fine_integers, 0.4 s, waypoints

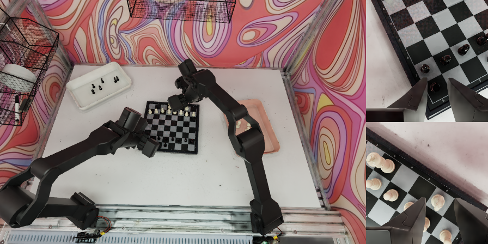R 469 -35 76, 31 18 -93, 50 -86 0, 26. L 288 137 73, 46 -26 -85, -50 -86 0, 19. Camera -92 -19 848, 51 0 -86, 3 -100 2
46923,-3522,7562,-28928,-7770,-5333,2571,28824,13708,7323,27960,-7547,7939,1881

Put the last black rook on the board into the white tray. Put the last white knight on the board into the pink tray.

46948,-3603,4954,-28870,-7757,-5330,2627,28949,13713,4712,27945,-7677,7879,1991
